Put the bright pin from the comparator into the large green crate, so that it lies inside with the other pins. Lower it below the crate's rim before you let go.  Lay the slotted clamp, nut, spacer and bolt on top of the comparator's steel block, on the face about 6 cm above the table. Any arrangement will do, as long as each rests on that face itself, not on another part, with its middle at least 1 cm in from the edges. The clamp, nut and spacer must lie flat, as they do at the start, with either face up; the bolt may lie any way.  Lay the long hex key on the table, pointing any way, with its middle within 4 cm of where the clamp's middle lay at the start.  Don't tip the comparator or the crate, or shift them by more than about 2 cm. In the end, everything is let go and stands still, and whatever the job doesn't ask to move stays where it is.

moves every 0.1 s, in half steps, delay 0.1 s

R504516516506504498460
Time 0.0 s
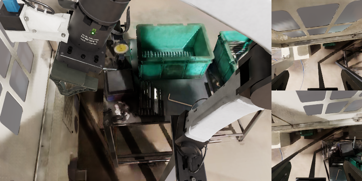C557 R469574311451587497499503600092 L466576191451587502503499600092

R510532530512508496460
R512552542516510492463
R516560552518512492480
R516556552518512492491
R516558552518512490500
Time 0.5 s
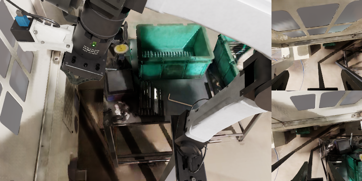C557 R470584317455589504503497600034 L466576191451587502503499600092

R516560554520512490500
R516562554520512490500
R518564554520512488500
R516564552518510486500
R516568552518510484500
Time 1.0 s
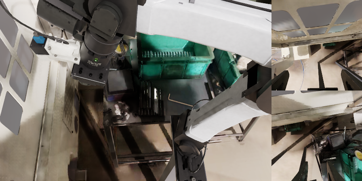C557 R471598326463591517510486598034 L466576191451587502503499600092

R512552542514508488500
R514558544514508484500
R514564548516510486500
R516576554516510482500
R520580554518510480500
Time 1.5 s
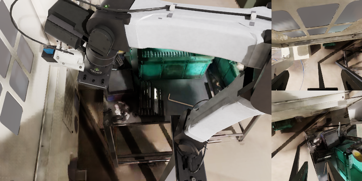C557 R472610334471592528515476596034 L466576191451587502503499600092

R522576556518510480500
R524572554518510482500
R524570556520510482500
R524572554520510480500
R526570552518510480500
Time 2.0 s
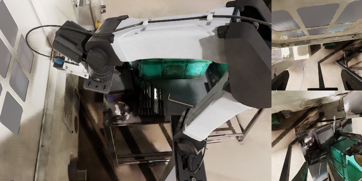C557 R473625344481590539518464592034 L466576191451587502503499600092

R526572554518510478500
R524570556520510480500
R524568554518508480500
R526560548518508480500
R522550544516506482500
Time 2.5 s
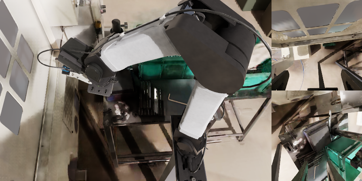C557 R475641354493586551519451585034 L466576191451587502503499600092

R520542538514504484500
R518534532512504486500
R518524522508504488500
R516522518508504490500
R514520518508504492500
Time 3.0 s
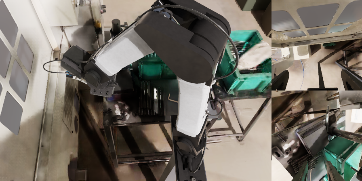C557 R475648359499583556517445582034 L466576191451587502503499600092

R514520516506504492500
R516520516504502492500
R514518514504502494500
R512508510504502496500
R510500504502504500500
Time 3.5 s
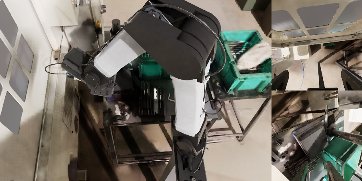C557 R475651361500581558517443580034 L466576191451587502503499600092

R508498504
R508498504
R508498504
R508498504
R508498504
R506498504
R504498504
R502496502
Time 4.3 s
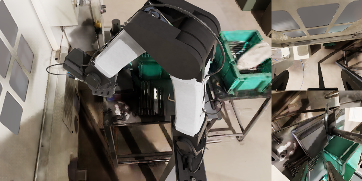C557 R476651361501581558517443580034 L466576191451587502503499600092

R502496502
R500496502
R500496502
R500496502
R500496502
R498494504
R498494504
R478502516498500500500
R456510528496498500500
R436520546494498500500
R432530551490496498500
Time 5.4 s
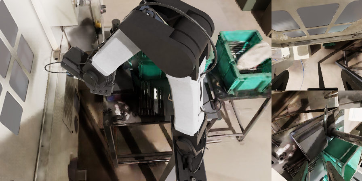C557 R473652364502581558518443580034 L466576191451587502503499600092

R440530548488496498500
R452532556488494500500
R460534564488492500500
R465538570488492500500
R473546570488490500500
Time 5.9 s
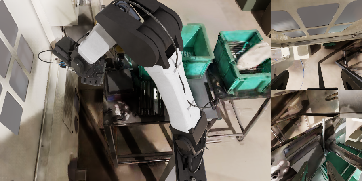C557 R465658376504584554519447582034 L466576191451587502503499600092

R480548564490490500500
R484546556490488500500
R484534538492488502500
R484530528492490502500
R484530522492492500500
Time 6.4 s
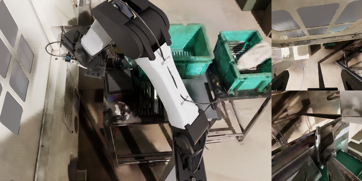C557 R465666388504586550518450585034 L466576191451587502503499600092

R486532520494492500500
R490532516494494500500
R490526514494494500500
R488522516494494500500
R488520516496496500500
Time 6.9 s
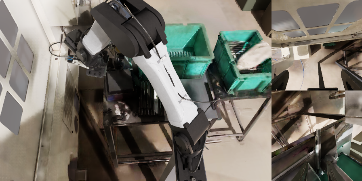C557 R466670391505588548517452586034 L466576191451587502503499600092

R490522514496496500500
R494520508
R496514506496498498500
R492510506
R490510504
